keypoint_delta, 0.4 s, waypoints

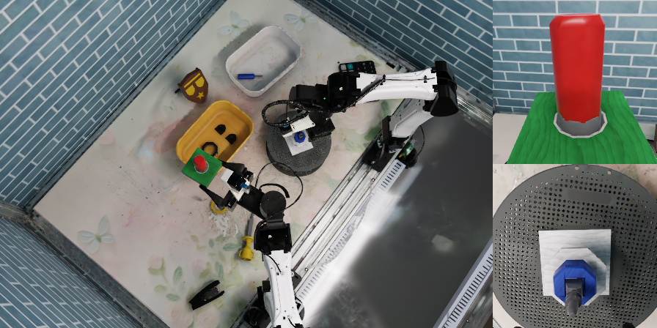R 178 1257 456, -20 97 -10, -37 1 93, 58. L -81 1100 282, -85 0 53, 53 -2 84, 72. Camera 1417, 0 96 27, 100 0 0

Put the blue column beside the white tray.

R488535494489500505493498497 L500500500478501466522499535
